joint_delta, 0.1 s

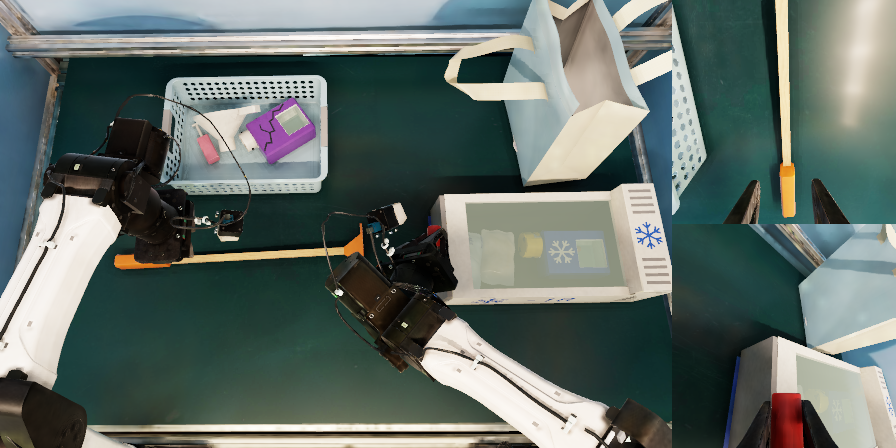R joints 49 98 60 -30 60 13, 344 -145 133, 77 -44 -46, 1 -72 70, 20. L joints -6 107 91 -73 8 82, 345 240 127, -1 -13 -99, -100 -1 1, 37. Camera 150 -1 853, 29 1 -96, 0 -100 -1

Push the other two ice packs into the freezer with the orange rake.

R500501501498501501480 L500500500500500500501
